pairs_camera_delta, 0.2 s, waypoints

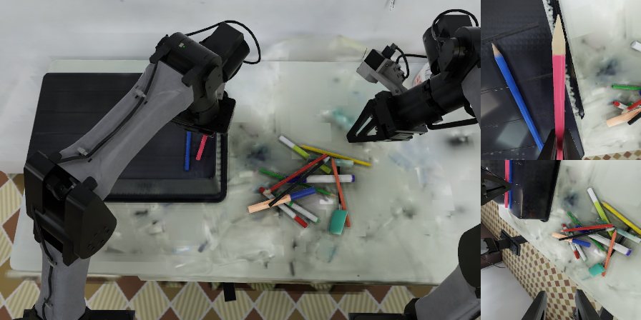R 200 -42 721, -62 36 70, 75 -1 67, 30. L -62 -61 813, 2 28 96, 96 25 -9, 7. Camera 877, -1 -37 -93

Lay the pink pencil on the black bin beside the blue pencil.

R: position x=+0 y=+7 z=-2 rotation rx=-2.5 ry=+0.2 rz=+0.1 grip=-1 | L: position x=-16 y=+10 z=-2 rotation rx=-3.6 ry=-3.6 rz=-14.5 grip=-7
